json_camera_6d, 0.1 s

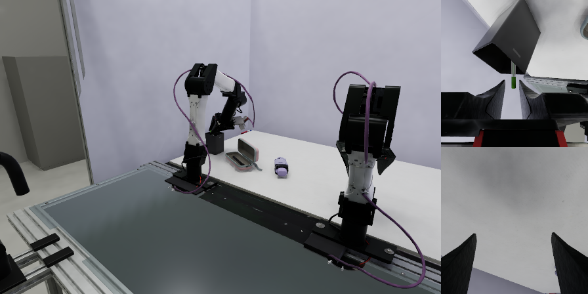R 464 80 895, 11 69 71, -99 13 2, 93. L -38 -79 1374, -35 74 57, 21 66 -72, 26. Camera 511, 0 -94 -34
{"right": {"position": [0.464, 0.080, 0.895], "rotation": [0.075, 0.711, -0.699, -0.992, 0.127, 0.023], "gripper": 0.093}, "left": {"position": [-0.038, -0.079, 1.374], "rotation": [0.913, 0.133, 0.387, 0.211, 0.658, -0.723], "gripper": 0.026}}

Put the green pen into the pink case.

{"right": {"position": [0.464, 0.080, 0.895], "rotation": [0.075, 0.712, -0.698, -0.992, 0.127, 0.023], "gripper": 0.093}, "left": {"position": [-0.041, -0.071, 1.376], "rotation": [0.910, 0.140, 0.389, 0.210, 0.654, -0.727], "gripper": 0.025}}
